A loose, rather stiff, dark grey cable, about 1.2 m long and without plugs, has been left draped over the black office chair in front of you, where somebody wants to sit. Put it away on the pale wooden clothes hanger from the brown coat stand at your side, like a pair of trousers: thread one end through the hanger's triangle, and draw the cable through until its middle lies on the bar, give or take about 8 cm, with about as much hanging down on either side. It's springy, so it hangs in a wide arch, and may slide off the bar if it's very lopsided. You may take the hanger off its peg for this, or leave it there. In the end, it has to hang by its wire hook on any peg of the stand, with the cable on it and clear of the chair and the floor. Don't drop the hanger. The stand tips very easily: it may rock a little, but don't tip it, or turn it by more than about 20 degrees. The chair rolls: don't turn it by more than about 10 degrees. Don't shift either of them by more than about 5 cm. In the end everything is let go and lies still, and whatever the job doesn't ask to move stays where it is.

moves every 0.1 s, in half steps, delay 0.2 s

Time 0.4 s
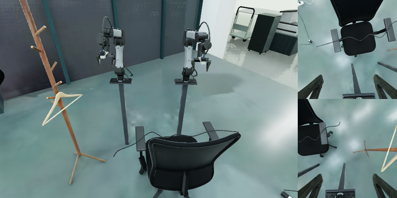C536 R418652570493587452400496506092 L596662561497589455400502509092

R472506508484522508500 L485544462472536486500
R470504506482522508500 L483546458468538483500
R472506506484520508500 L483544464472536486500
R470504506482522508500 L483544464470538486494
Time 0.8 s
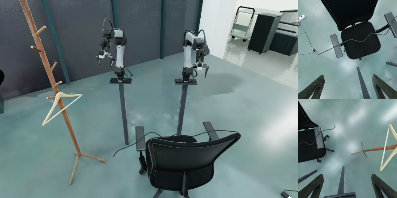C536 R415655572486584447401493515089 L594674559496586449403510523088

R468504505482522508500 L483542458468540485494
R470504506484522508500 L483540462470536486500
R468502507482522508494 L483542462470538486500
R468504505480522508494 L483542458468538485500
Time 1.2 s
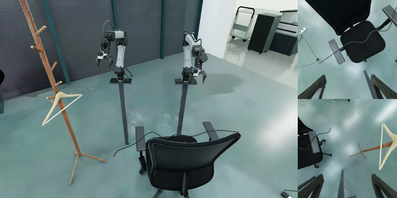C536 R411658574479580444403491525089 L592687557493583444409518538083

R470504508482520508500 L483538462470536486500
R470502506482522508500 L481544462470538486493
R468502505482522510500 L481548458470540486493
R470504506484522508500 L483544462472536488500
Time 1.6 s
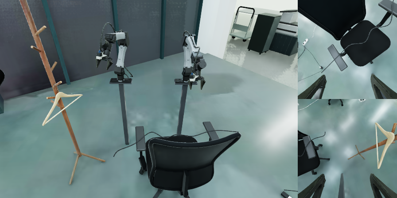C536 R408660576471576442406490534083 L591698554489578439418528550081

R468504507482522508495 L483546462470538486500
R466500507480524508495 L485546458468538485500
R468500507482522508500 L487540462470536486500
R468500507482522510500 L487544462468536485494
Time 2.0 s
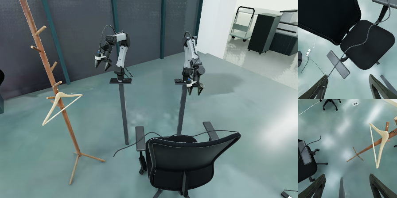C536 R404663578463572441410489542080 L588710552484575436429536560076

R468502507480522510500 L485540458464538485494
R470502508482522510500 L487536460468536487500
R468500509482522510500 L485540460468538485500
R464498507480524510500 L485538458464540485500
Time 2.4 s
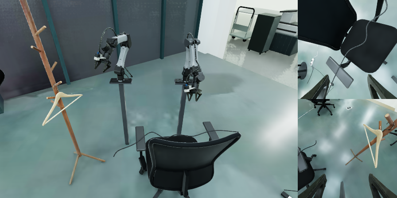C536 R401666580456567441415489551079 L586723549478572434442544568071

R466500509482522508500 L485536464466536485500
R468500509480522510494 L485542468468538485493
R468498509480524510494 L485540462464540485493
R470498508480522510500 L487538464466536487500
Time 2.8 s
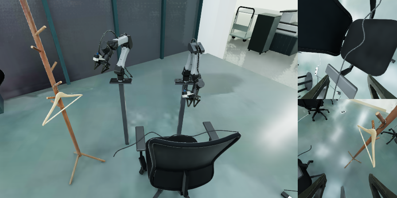C536 R397669582448562441420489559078 L585735546472569433456553573069

R466498509480524510500 L487540460466538485500
R464498511480524510500 L485538456464540485500
R468498511482522510500 L487536460468536487500
R468496511480522510495 L484546470470536488494
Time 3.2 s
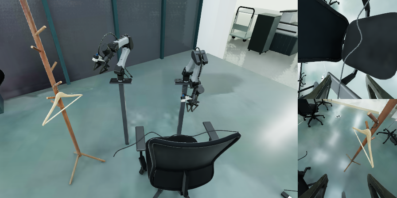C536 R394672583441557443426490567074 L583746544465565433472561574064

R466498511478524512495 L482554474472538488494
R468498511480522510500 L482552478474536488500
R468496511480522510500 L482558480476538488500
R468492509480522510500 L482554484476538488500
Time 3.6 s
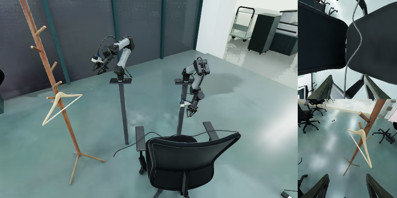C536 R390674585434552445433492574069 L582756539459561432489571570059

R470494512480522510500 L484556486480536490500
R476492508484518508500 L486538498486526494500
R478488508484516508500 L484532502490524496493
R480486508484514508500 L484530504492522498493
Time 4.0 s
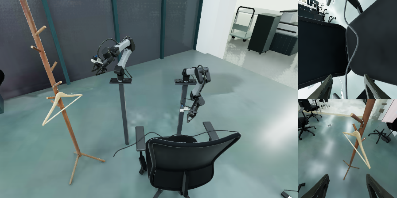C536 R387676587428546448439494579069 L580766535454558433505577563059

R482492508486514508500 L486534502492520498500
R484492508488512508500 L486534508496518500500
R486490506488510506500 L486530512498516502500
R486490506490510506500 L488526510498516502500
